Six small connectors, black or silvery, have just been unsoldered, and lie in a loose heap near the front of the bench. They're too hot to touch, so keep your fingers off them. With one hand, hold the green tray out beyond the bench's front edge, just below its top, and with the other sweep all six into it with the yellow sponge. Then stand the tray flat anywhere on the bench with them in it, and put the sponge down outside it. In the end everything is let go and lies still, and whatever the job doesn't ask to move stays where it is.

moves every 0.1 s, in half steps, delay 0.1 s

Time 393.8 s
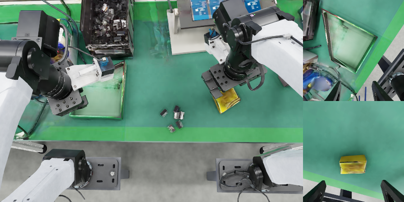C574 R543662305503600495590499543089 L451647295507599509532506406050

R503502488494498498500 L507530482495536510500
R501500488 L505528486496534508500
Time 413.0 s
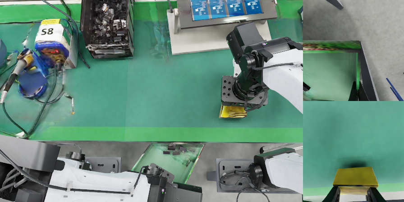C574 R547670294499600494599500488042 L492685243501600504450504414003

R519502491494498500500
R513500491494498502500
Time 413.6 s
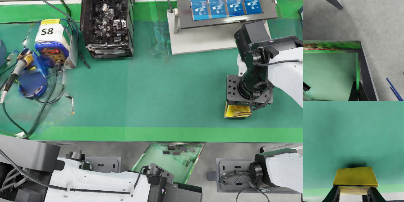C574 R550671294499600493599500489042 L492685243501600504450504414003

R497498490
R497498492
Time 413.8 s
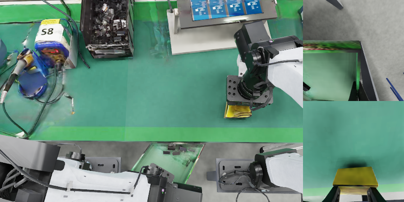C574 R550671294500600492599500489042 L492685243501600504450504414003

R496498494
R496498496
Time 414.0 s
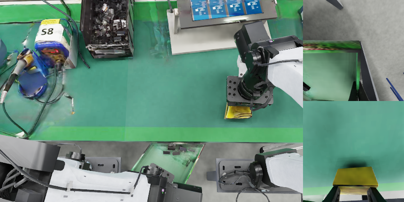C574 R550670293500600491599499489042 L492685243501600504450504414003

hold
hold
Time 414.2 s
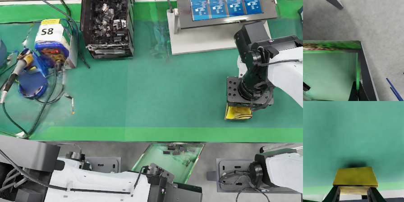C574 R550670293500600491599499489042 L492685243501600504450504414003

hold
hold
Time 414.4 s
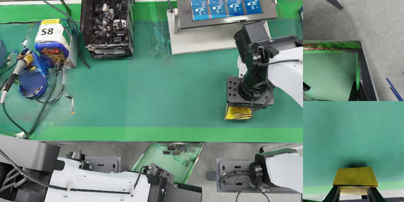C574 R550670293499600491599499489042 L492685243501600504450504414003

R498502502 L500496496
R500506502 L500490492
R500514502 L503470486
R500522502 L503450484
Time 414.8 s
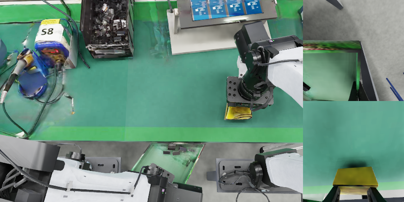C574 R550670293499600491599500489042 L492684242500600504450504414003

R500530502 L501426490
R500536498 L496410500
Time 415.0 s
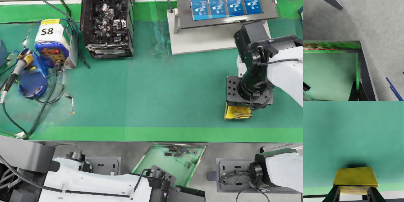C574 R550671294499600491599500489042 L494679241502600504449504414003

R500534496 L488420531
R500528496 L482438559500498508497
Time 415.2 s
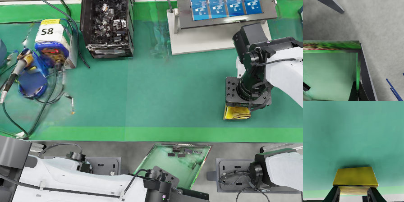C574 R550674293499600490599500489042 L496672241505600503450505414003

R500520498 L475468583501500510497
R500516498 L475486587499504510497
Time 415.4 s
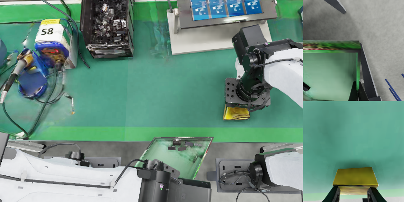C574 R550674294499600491599500489042 L495669248502600504454504411003

R500514496 L481494579500510506497
R502512494 L483496577498512502497
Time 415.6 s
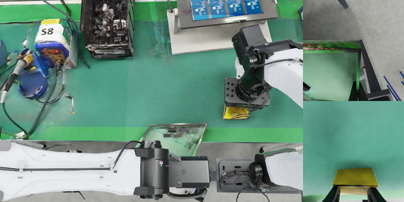C574 R550675294499600492599500489042 L493669256500600504456503410003

R502512492 L485498577498514500497
R502512492 L485500573498514498497
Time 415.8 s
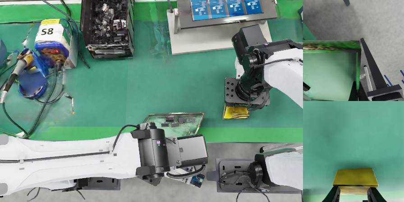C574 R550675294499600492599500489042 L492669263499600504456503410003

R500510492 L485502573498514498497
R500506496 L485504573498516498497
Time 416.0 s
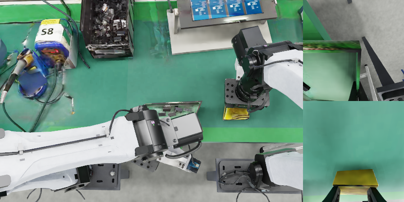C574 R550676293499600491599500489042 L490669269499600503456503410003

L489506573498514498497
L499502548498514496497
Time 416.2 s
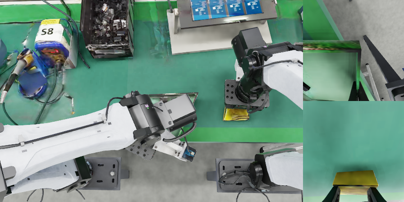C574 R550676293499600491599500489042 L488670275498600503456501410003

L505502540500514494497
L506504536500512494497
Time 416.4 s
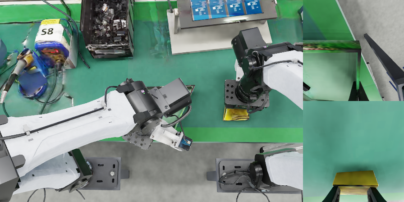C574 R550676293499600491599500489042 L487670279498600503454502411003

L504506538498510496497
L504506536498506496497
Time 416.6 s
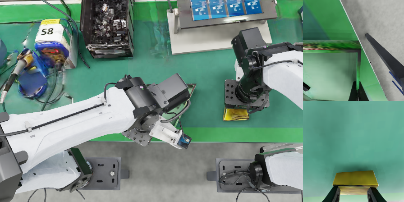C574 R550676293499600491599500489042 L487671282498600502453501412003

L506504524500508494497
L509506517500506494497
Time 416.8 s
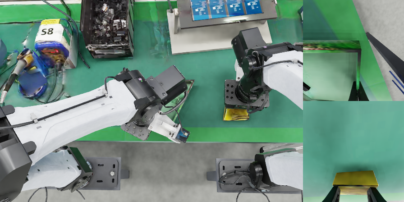C574 R550676293499600491599500489042 L486672284498600502452501412003

L509510513500506494497
L507514510
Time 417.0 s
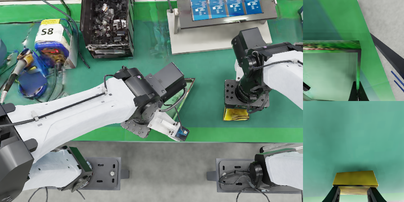C574 R550676293499600491599500489042 L487672285499600503451502413003

L505516508
L504514504
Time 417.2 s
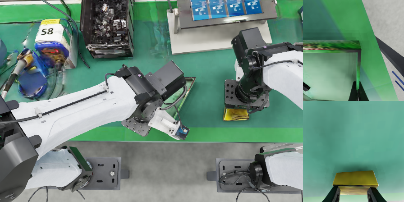C574 R550676293499600491599500489042 L487673287499600503451503413003

L502516500
L500518496
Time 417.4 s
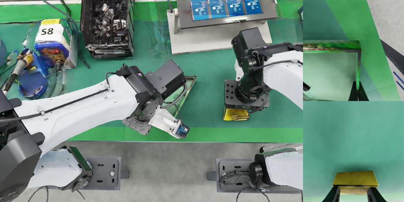C574 R550676293499600491599500489042 L487673287500600504450503413003

L497516492
L495514492
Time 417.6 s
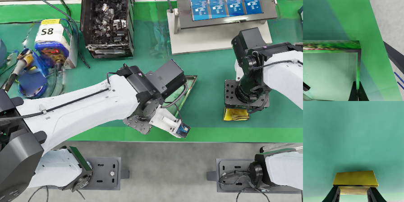C574 R550676293499600491599500489042 L488674287500600504450504413003

L497510492
L497510492
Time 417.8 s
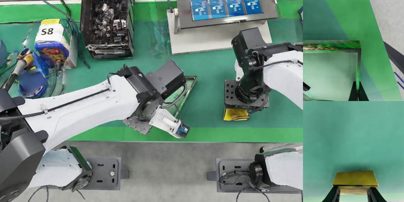C574 R550676293499600491599500489042 L488674288501600504450504413003

L497510490
L495510490
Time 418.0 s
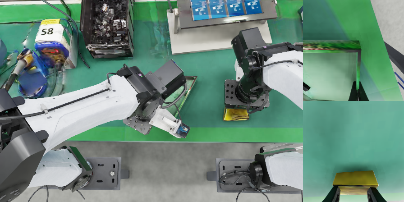C574 R550676293499600491599500489042 L488675288501600504450504413003

L497508492
L498504494
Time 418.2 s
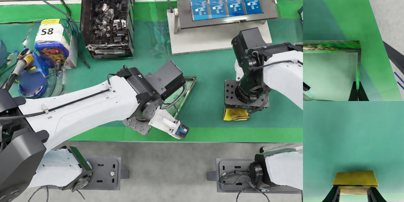C574 R550676293499600491599500489042 L487675287500600504450503413003

L500502494
L498502494
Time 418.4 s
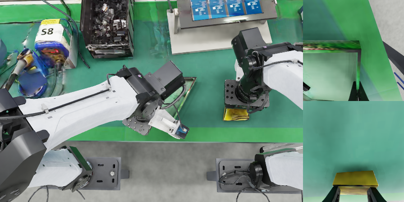C574 R550676293499600491599500489042 L487675287501600503450503413003

L498502496
L498502496
L498502496
L498502496
L498500496
L498500496
L498500496
L498500496
R500500500500500500538 L498500496498500502527
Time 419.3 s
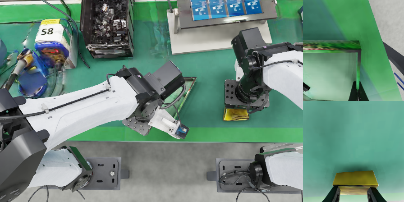C574 R550676293499600491599500489042 L487675287501600503450503413003

R500500500500500500538 L498500496498500502527
R500500500500500500522 L498500498498500502520
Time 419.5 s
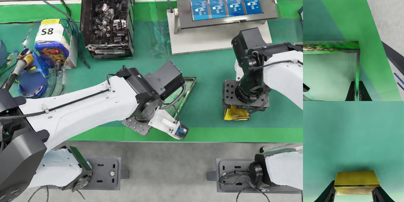C574 R550676293499600491599500489079 L487676286501600502450502414028

hold
L500498504
